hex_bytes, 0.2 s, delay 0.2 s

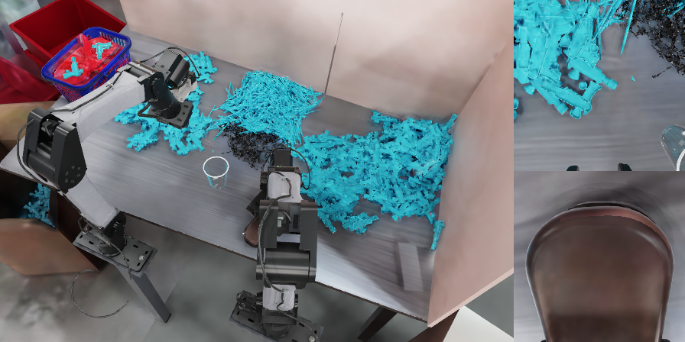R 27 962 491, -16 98 10, 76 19 -62, 65. L -203 831 725, 15 93 33, 91 0 -41, 25. Camera 1001, 0 83 56, 100 0 0

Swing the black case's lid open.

7F98137C39A58057E05DE800800800800800800BC8
